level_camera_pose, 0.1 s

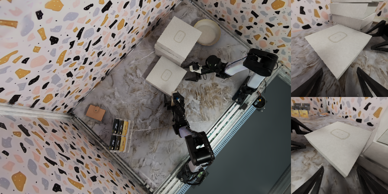R 267 1132 339, -91 39 -10, -11 0 99, 78. L 165 1130 198, -18 40 90, 98 0 20, 80. Camera 1164, 0 99 16, 100 0 0
R567783335409539490489500599078 L541783299482540590598500520080

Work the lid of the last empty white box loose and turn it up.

R567783335409539490489500599080 L541786297481543588598500521080
